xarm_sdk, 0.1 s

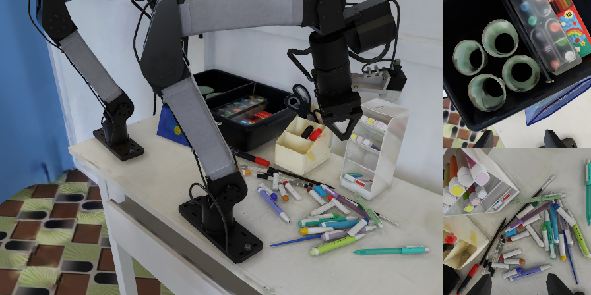R 218 -333 213, 37 -5 -93, -64 -74 -22, 52. L 214 199 236, 35 -7 -93, -40 -91 -9, 48. Camera -363 -685 530, 55 67 -50, 77 -63 0
right.set_servo_cartesian([218.1, -332.8, 212.9, -166.9, -17.8, -45.1])
right.set_gripper_position(483)
left.set_servo_cartesian([214.3, 199.4, 236.4, -174.8, -20.5, -25.3])
left.set_gripper_position(440)

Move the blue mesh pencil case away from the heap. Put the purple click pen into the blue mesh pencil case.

right.set_servo_cartesian([220.4, -371.9, 174.2, -154.7, -15.6, -75.1])
right.set_gripper_position(375)
left.set_servo_cartesian([190.8, 155.2, 197.7, -167.4, -17.3, -49.0])
left.set_gripper_position(245)
